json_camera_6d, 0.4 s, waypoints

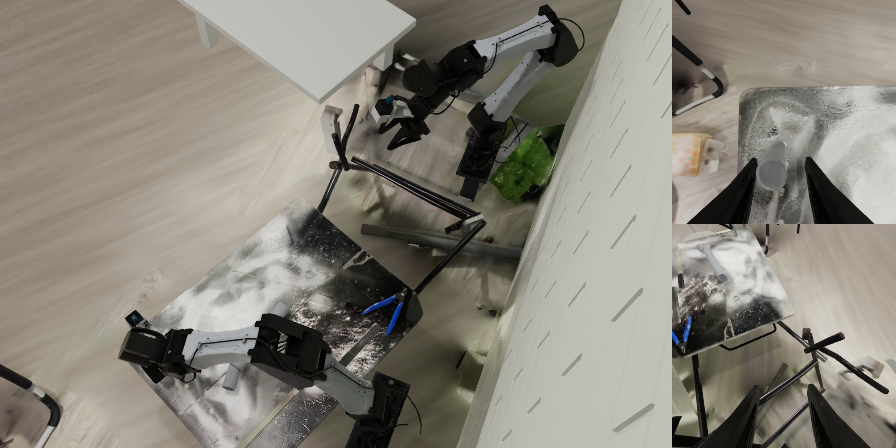R 123 -205 1633, -64 59 49, -38 -80 46, 49. L -389 284 1518, -37 9 92, 72 -60 35, 51. Camera 1506, 0 -50 -87
{"right": {"position": [0.123, -0.205, 1.633], "rotation": [-0.668, -0.104, -0.737, -0.384, -0.800, 0.461], "gripper": 0.049}, "left": {"position": [-0.389, 0.284, 1.518], "rotation": [-0.582, -0.797, -0.161, 0.722, -0.598, 0.349], "gripper": 0.051}}

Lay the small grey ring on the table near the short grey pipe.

{"right": {"position": [0.123, -0.205, 1.633], "rotation": [-0.661, -0.103, -0.743, -0.393, -0.796, 0.460], "gripper": 0.050}, "left": {"position": [-0.332, 0.241, 1.447], "rotation": [-0.577, -0.796, -0.184, 0.721, -0.602, 0.344], "gripper": 0.052}}
